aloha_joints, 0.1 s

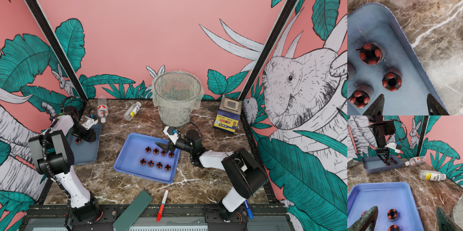R joints 34 94 37 47 -31 -10, 322 7 176, 44 89 -14, 90 -43 8, 80. L joints 17 111 82 -52 8 42, 380 425 64, 20 -8 -98, -37 -93 0, 54. Camera -125 -23 900, 63 -4 -77, -1 -100 4
[0.297, 1.935, 1.439, -0.913, 0.146, 0.736, 0.60, 0.598, 1.642, 0.651, 0.826, -0.533, -0.174, 0.88]

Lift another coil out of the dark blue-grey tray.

[0.320, 1.974, 1.493, -0.921, 0.169, 0.744, 0.60, 0.605, 1.660, 0.659, 0.814, -0.535, -0.166, 0.89]
